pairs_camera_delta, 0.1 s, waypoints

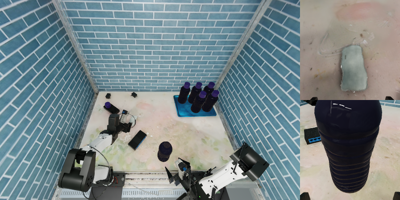R 136 376 715, -48 -44 75, 86 -38 33, 93. L -169 162 897, 29 -14 95, 93 29 -24, 72. Camera 882, 2 -65 -76

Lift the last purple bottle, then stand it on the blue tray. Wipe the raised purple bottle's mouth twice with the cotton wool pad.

R: position x=-26 y=-7 z=+18 rotation rx=+3.3 ry=+5.0 rz=+9.4 grip=+1 | L: position x=+18 y=-6 z=+51 rotation rx=-0.2 ry=-0.2 rz=+0.0 grip=-1
